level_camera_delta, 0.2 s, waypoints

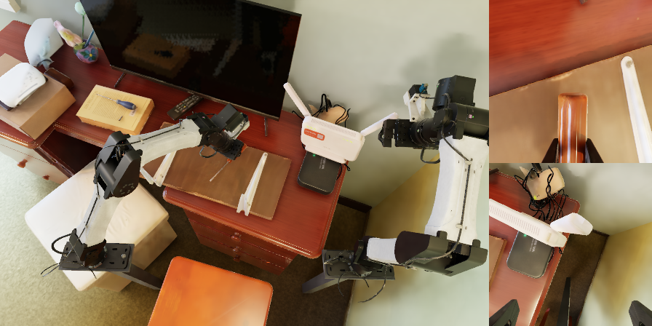R 415 655 424, 0 89 45, 100 2 -4, 95. L -17 898 516, 35 91 20, 79 -17 -59, 23. Camera 962, 1 88 47, 100 -1 0

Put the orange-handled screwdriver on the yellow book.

R500500500 L503489501502501499477
